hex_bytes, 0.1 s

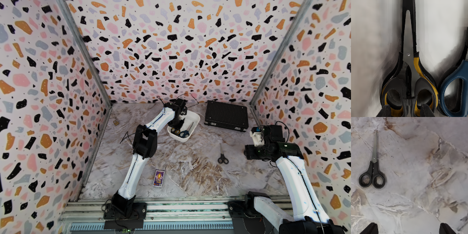R 387 694 356, 0 91 42, 100 0 1, 60. L 5 819 607, 6 97 22, 87 5 -49, 27. Camera 880, 0 76 65, 100 0 0

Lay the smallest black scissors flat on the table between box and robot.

80080080080080080057A7FD7FC8037FF7F0800B65
